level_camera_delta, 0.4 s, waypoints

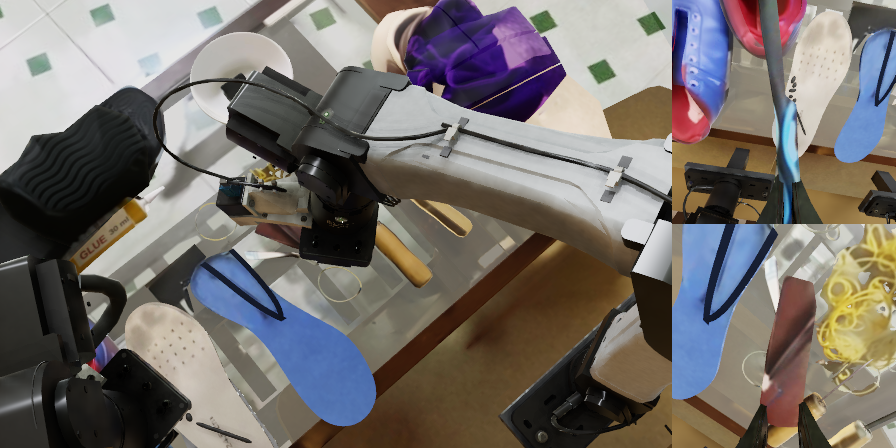R -1 681 171, -6 99 -11, 12 11 99, 23. L -158 578 -15, 0 100 -1, 63 1 78, 7. Camera 746, 0 96 27, 100 0 0

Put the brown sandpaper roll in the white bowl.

R502486507503500503496 L500500500500500500493
